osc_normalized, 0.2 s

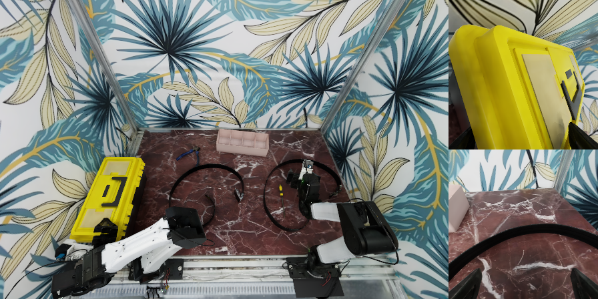R 382 -328 88, 90 -24 -37, -23 -97 8, 93. L 95 475 158, 78 44 -45, 61 -32 73, 93. Camera -103 68 891, 61 -3 -79, -1 -100 2

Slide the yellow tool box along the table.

[0.000, 0.000, 0.000, 0.000, 0.000, 0.000, -1.00, 0.163, -0.038, -0.005, 0.040, -0.024, -0.180, -1.00]
